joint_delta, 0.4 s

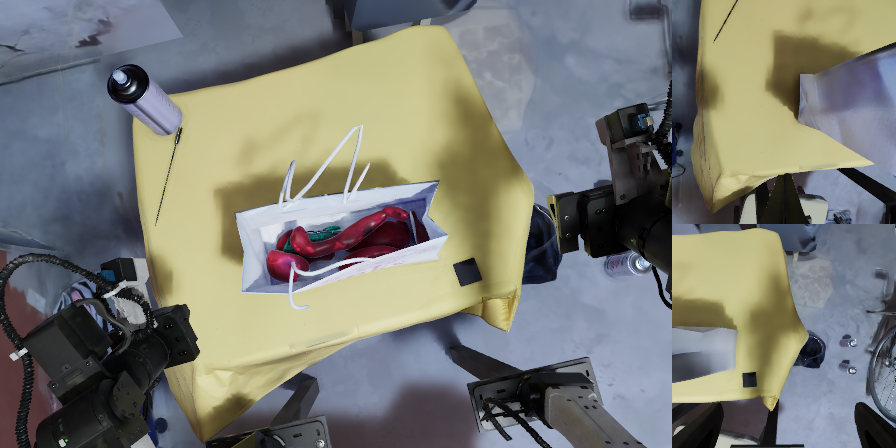R joints -13 76 99 -83 -5 -12, 275 -274 320, 50 -2 -86, 1 -100 2, 94. L joints 21 69 72 -73 20 11, 251 262 223, 43 -21 -88, 6 -97 26, 0. Camera 209 16 928, 16 2 -99, -21 -98 -5

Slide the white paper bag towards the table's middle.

L560467334604679518500
